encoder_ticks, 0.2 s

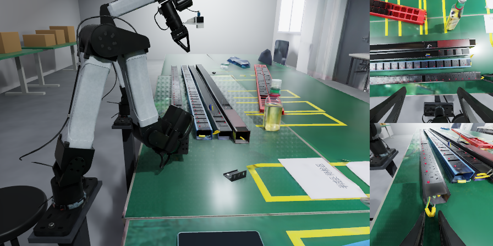R joints 35 109 29 45 -44 -26, 231 -2 32, 7 91 -42, 100 -8 -1, 26. L joints 13 77 98 -85 6 12, 271 356 314, 46 1 -89, 0 -100 -1, 95. Camera 269 -826 407, -1 94 -34, 100 1 0
2448,3291,2375,2558,1544,1748,26,2197,2919,3162,1086,2112,2186,95

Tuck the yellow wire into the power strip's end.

2448,3292,2375,2559,1544,1749,22,2197,2919,3162,1086,2112,2186,95
